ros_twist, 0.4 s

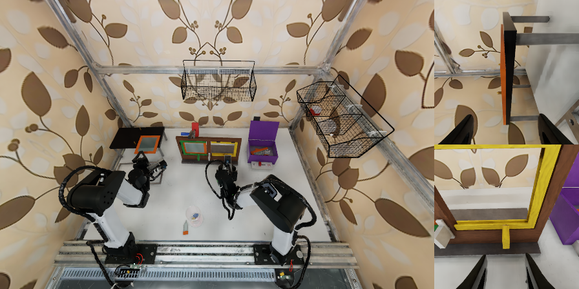R 389 -102 85, 96 -5 -27, -5 -100 1, 40. L 415 339 115, 96 28 -6, -6 0 -100, 69. Camera -55 -54 801, 63 0 -78, 0 -100 0

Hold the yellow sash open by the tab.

right_twist: {linear: {x: 0.000, y: 0.000, z: 0.000}, angular: {x: 0.00, y: 0.00, z: 0.00}}
right_gripper: {position: 0.040}
left_twist: {linear: {x: 0.044, y: 0.002, z: -0.001}, angular: {x: 0.01, y: -0.02, z: -0.01}}
left_gripper: {position: 0.070}
